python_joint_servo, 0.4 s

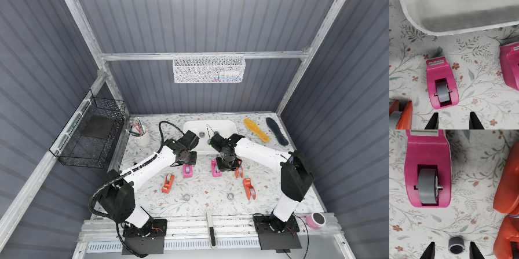R joints 42 102 79 -67 1 35, 240 -93 103, -1 -2 -100, 12 -99 2, 34. L joints -39 87 71 -51 -5 -28, 281 97 145, 32 -16 -93, -21 -97 9, 31. Camera -121 66 886, 63 0 -77, -2 -100 -1
right.servo_j([0.732, 1.780, 1.375, -1.175, 0.026, 0.605])
right.gripper.move(0.034)
left.servo_j([-0.683, 1.523, 1.243, -0.896, -0.092, -0.485])
left.gripper.move(0.031)

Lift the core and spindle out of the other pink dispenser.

left.servo_j([-0.627, 1.777, 1.436, -1.156, -0.014, -0.641])
left.gripper.move(0.030)
